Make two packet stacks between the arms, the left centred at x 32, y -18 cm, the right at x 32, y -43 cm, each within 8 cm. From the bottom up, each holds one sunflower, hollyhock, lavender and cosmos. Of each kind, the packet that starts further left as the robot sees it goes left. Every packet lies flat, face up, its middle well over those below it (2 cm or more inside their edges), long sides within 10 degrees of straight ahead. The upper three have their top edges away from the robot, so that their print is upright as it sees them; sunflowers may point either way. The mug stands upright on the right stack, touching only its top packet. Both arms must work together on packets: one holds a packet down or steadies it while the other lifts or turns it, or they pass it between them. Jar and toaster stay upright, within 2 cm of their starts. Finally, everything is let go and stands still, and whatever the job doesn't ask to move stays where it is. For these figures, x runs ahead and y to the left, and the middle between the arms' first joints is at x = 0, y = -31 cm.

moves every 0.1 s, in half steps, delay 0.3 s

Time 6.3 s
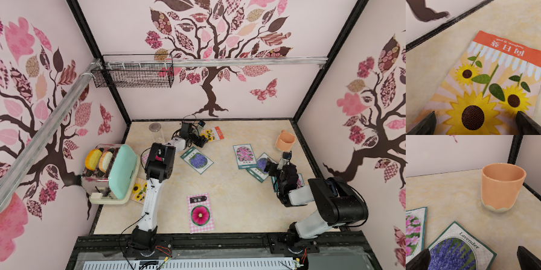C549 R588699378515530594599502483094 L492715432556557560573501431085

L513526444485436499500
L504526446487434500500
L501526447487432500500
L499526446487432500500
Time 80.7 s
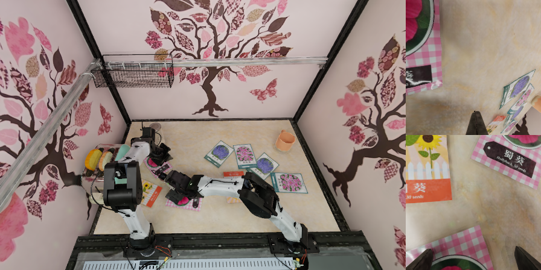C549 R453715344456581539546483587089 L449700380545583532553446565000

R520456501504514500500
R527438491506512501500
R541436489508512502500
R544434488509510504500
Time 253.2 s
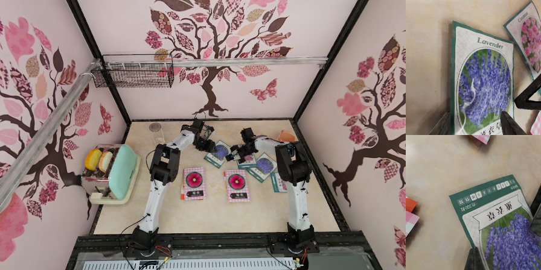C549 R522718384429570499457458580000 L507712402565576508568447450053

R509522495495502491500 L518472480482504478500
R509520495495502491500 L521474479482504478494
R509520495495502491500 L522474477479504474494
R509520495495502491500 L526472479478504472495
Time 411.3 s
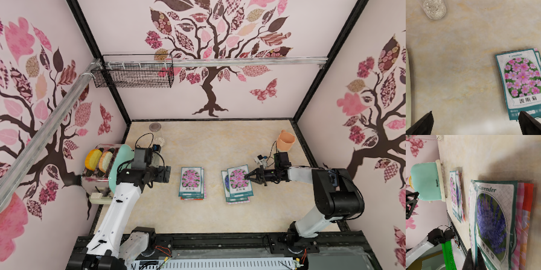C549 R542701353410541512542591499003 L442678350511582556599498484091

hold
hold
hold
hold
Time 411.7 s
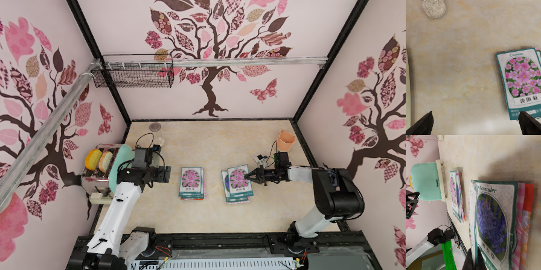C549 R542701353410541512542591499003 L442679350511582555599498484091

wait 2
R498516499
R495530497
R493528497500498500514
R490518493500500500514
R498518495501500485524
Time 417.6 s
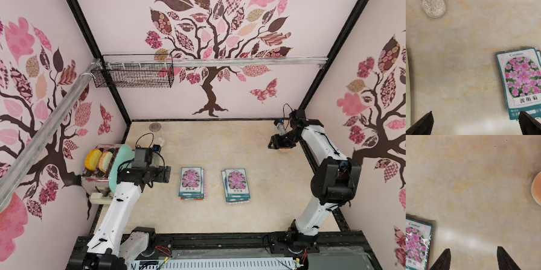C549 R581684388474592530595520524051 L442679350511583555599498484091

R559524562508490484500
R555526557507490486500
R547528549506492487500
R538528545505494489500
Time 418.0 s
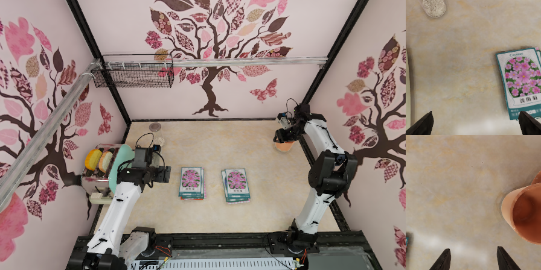C549 R590683399480592535595510529051 L442679350511583555599498484091

R534524541504496491500
R526520534505496494500
R520526527504498495500
R513532519
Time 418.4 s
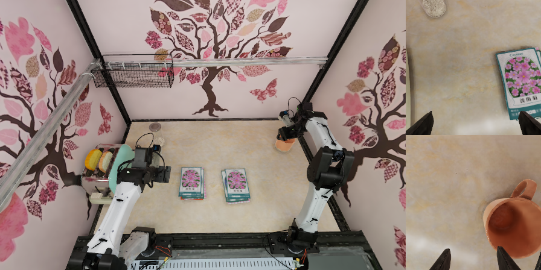C549 R596685405484592537594503533051 L442679350511583555599498484091

R510538516
R507544512
R507550508
R506546510
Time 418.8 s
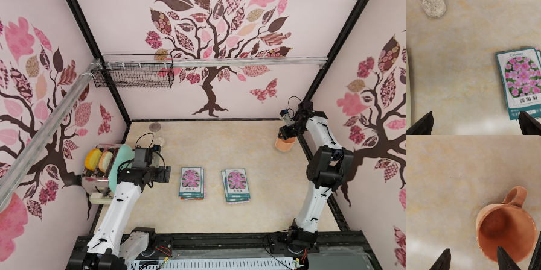C549 R598686407486591539594500534051 L442679350511583555599498484091

R506540510
R506532510
R506528510
R507530508
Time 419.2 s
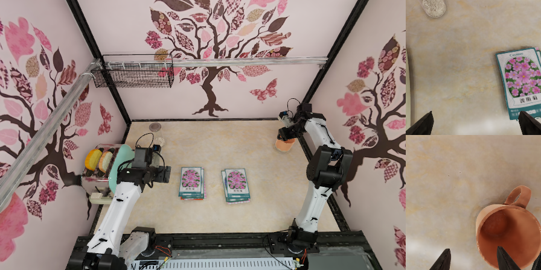C549 R598689407486591539594500534051 L442679350511583555599498484091

R505530507
R505530507
R506530505
R506530505
R506530505
R506530505
R506530505
R505528504
R504522502
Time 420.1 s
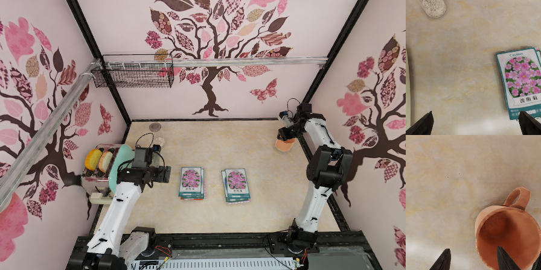C549 R599689408486591540594499535051 L442679350511583555599498484091

R503510504
hold
R501496503
R501496503
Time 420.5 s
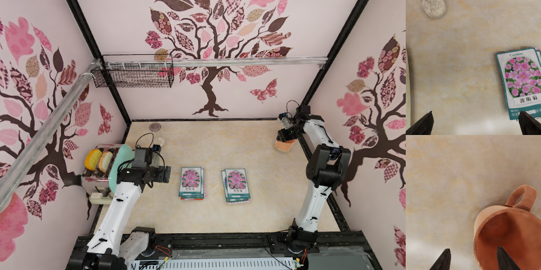C549 R599693408486591538594500534051 L442679350511583555599498484091

R501496503
R499496502
R499496502
R500496500
R500496500
R500496500
R500496500
R500510500
R499522502
R499530502
R501526503
R502520505
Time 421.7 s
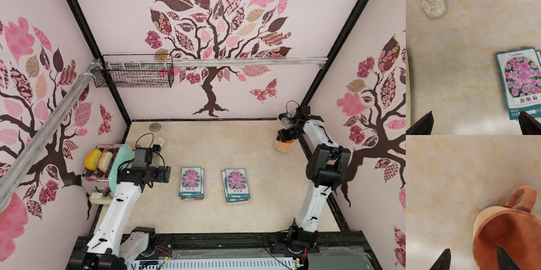C549 R599694408486591538594500534051 L442679350511583555599498484091

R502518505
R502516505
R500518504
R500516504
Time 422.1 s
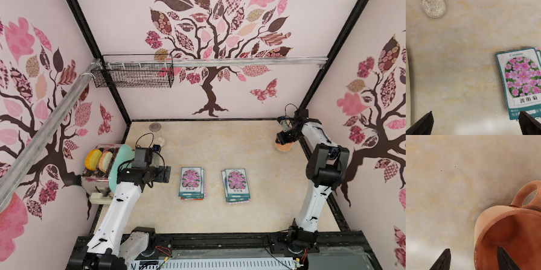C549 R599698408486591538594500534051 L442679350511583555599498484091

R501512503500500500480
R501510503500500500480
R499506502500500500460
R498506499500500500469
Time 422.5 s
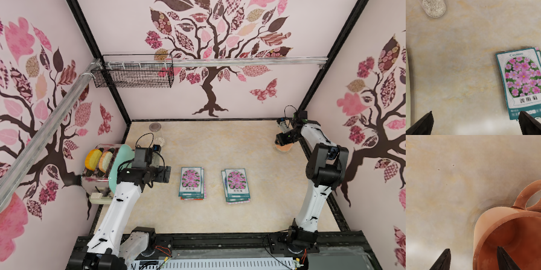C549 R599701408486591538594500534046 L442679350511583555599498484091

R495506496497500501487
R495506496497500501491
R495506496497500501491
R495508496497500501491
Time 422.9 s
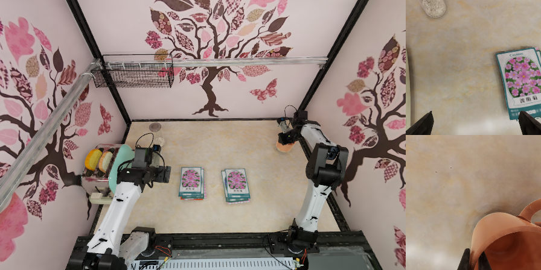C549 R600701409487591540594499534010 L442679350511583555599498484091

R495508496
R495506496
R495508496
R495506496
R495506496
R496508494
R496506494
R495506496
R495506496
R496506494
R496506494
R495506496
R495508496
R495496496
R495484496
R487464489
R481444484497498501491
R470420479
R467398477504496500491
R446380470509494500491
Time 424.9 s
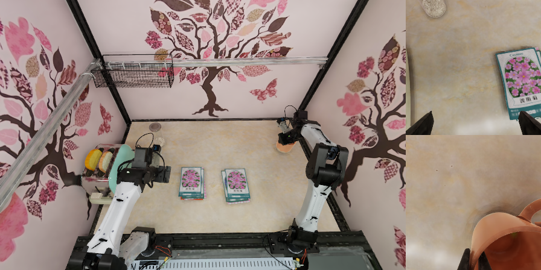C549 R600701408486592538594500534010 L442679350511583555599498484091

R428364461514494498491
R441372474519496498491
R441388470521496499491
R443412462516498499491
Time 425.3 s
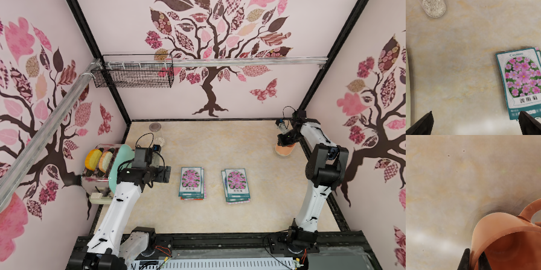C549 R596698402485594530594504535010 L442679350511583555599498484091

R441430456512500499491
R435428455513498500491
R428424456518498500491
R429422455520498501491
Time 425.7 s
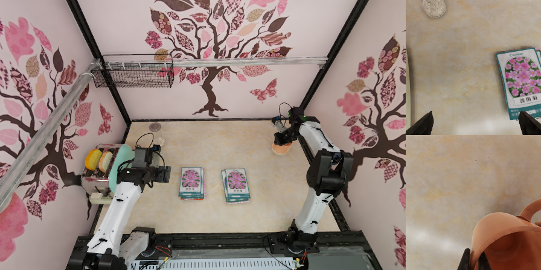C549 R586689396484594531592503538010 L442679350511583555599498484091

R430426455520500501491
R429432459521500501491
R429438459520500501491
R429442459520500501491
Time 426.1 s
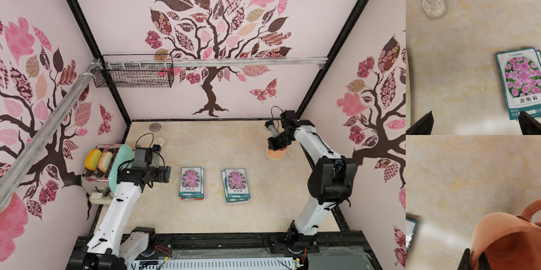C549 R575687386483594529591504541010 L442679350511583555599498484091

R430444462521502501491
R430446460521502501491
R430450460521502503491
R431450463522502504491
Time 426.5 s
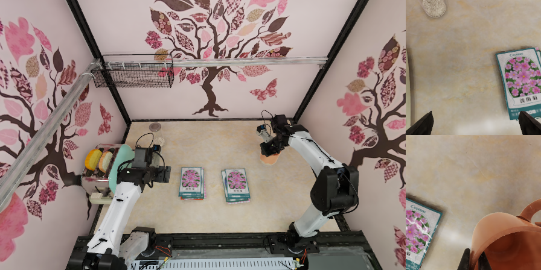C549 R564685377483595528590503544010 L442679350511583555599498484091

R435452464522504504491
R433454463522504504491
R432456465522504506491
R439458471522506506491
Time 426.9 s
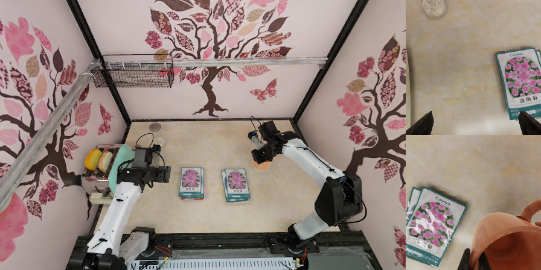C549 R552685367483595527588502547010 L442679350511583555599498484091

R439460471521506508491
R437462470521506508491
R447460477521506508491
R443460475521506508491
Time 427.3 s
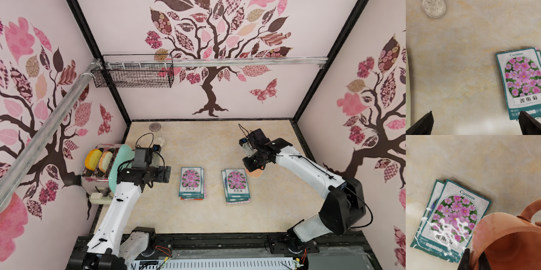C549 R542686358483595527587501550010 L442679350511583555599498484091

R443462475521506508491
R457460484520506510491
R459462485519506511491
R463462489520508510491
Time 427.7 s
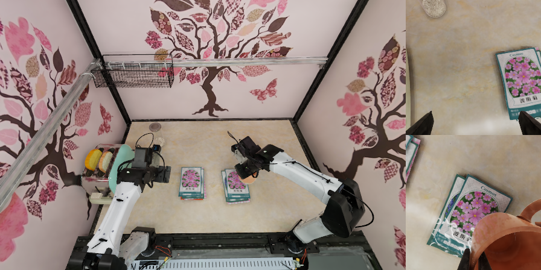C549 R533688350484595527586500552010 L442679350511583555599498484091

R469460496520508510491
R475470501518506509491
R489482513517508510491
R497490516516508508491
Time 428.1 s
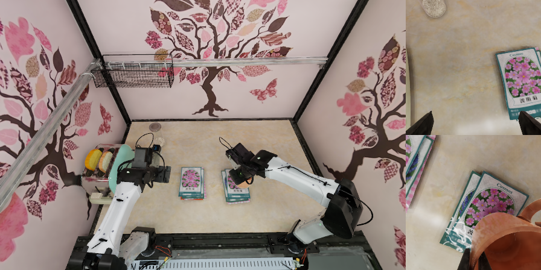C549 R526689345484595528585499552010 L442679350511583555599498484091

R495488515516506508491
R490474520518504509491
R487472523520504510491
R488474521520504510491
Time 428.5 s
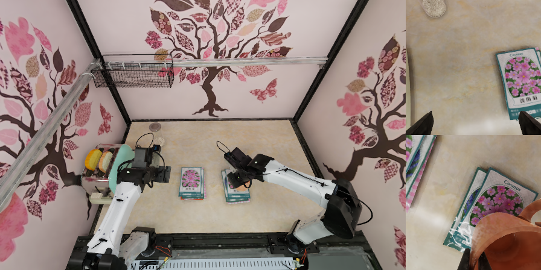C549 R526692343484595528586500551010 L442679350511583555599498484091

R490480520518504509491
R491480518516502508491
R489472519516502508491
R489468519516502508491
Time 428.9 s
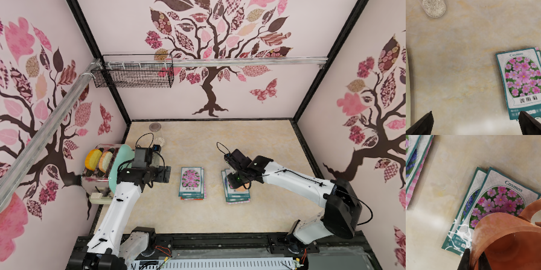C549 R526694343484594529586499551010 L442679350511583555599498484091

R489466519516504508491
R490466517516502508491
R490466517516502508491
R492466516514502507491
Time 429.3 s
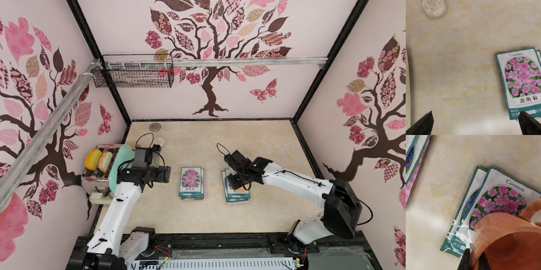C549 R526696343483594529586500551010 L442678350511583555599498484091

R492466516514504507491
R492466516514502507491
R492466516514502507491
R492466516514502507491
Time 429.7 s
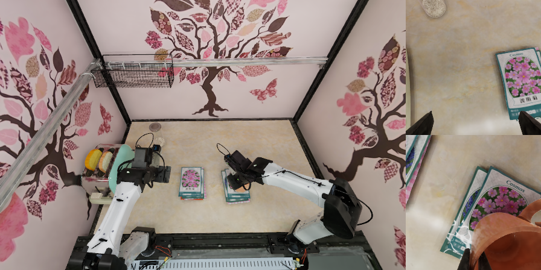C549 R525696344483594530586500551010 L442678350511583555599498484091

R490466515514502507491
R490464515514502507491
R492466516514502507491
R491466514514502507491
R491466514514502507491
R491468514513502506491
R492468512513502506491
R492468512513502506491
R494478508513502506491
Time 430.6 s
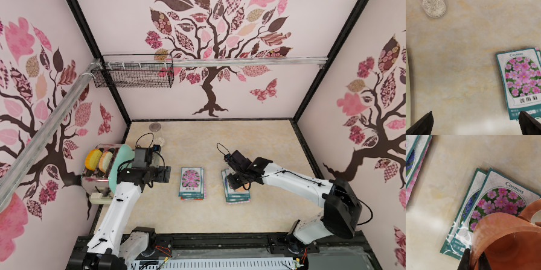C549 R525696344483594530586499550010 L442678350511583555599498484091

R495484506513502506491
R496486505513502506491
R496486505513502506491
R496490503511502505491
R497494501509502504491
R498498499508502506491
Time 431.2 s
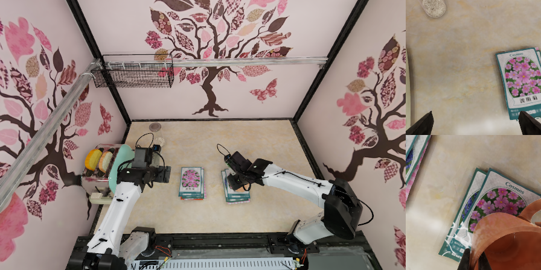C549 R525697344483593532586499550010 L442678350511583555599498484091

R499504497506502505491
R496504498505502503491
R496502498
R496502498
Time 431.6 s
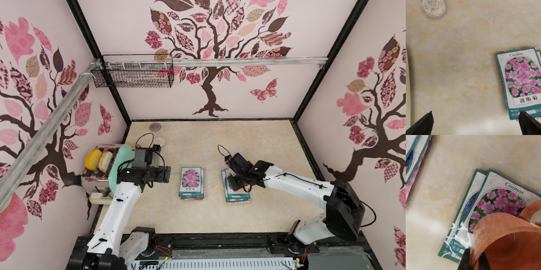C549 R526697344481592534586499550010 L442678350511583555599498484091

R496502498
R496502498
R496502498
R496502498
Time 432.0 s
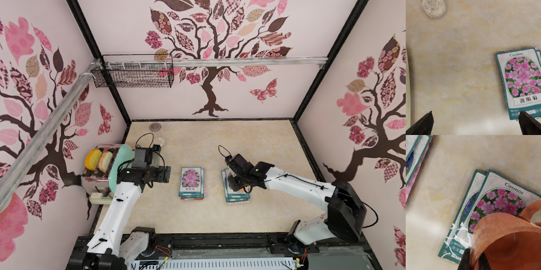C549 R526697344481592535587499550010 L442678350511583555599498484091

hold
hold
hold
hold
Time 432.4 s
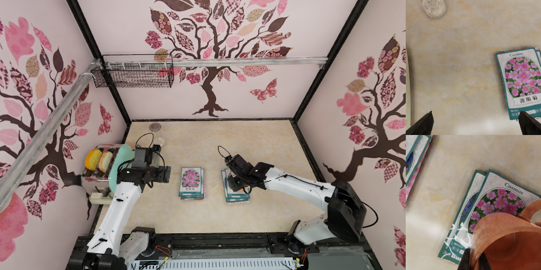C549 R526697344482591536587498550010 L442678350511583555599498484091

R498504499
R498506499
R498506499499500502514
R498506499499500502507
R498506499499500502505
hold
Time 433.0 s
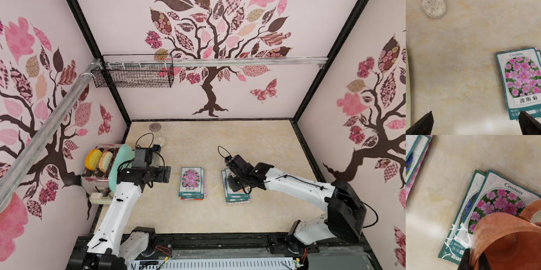C549 R526697344482591537587498549010 L442678350511583555599498484091

hold
R503500495
R503500495
R503498495496498498517
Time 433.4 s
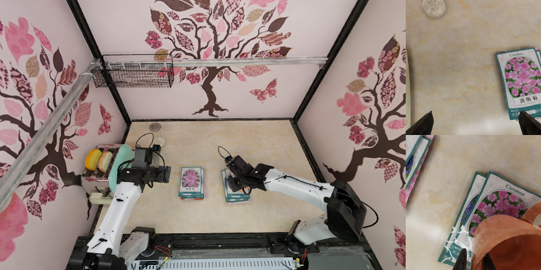C549 R525698344480590538587499549017 L442678350511583555599498484091

R503498495496498498517
R503484495496498498520
R504470495496498498511
R504440495496498498506
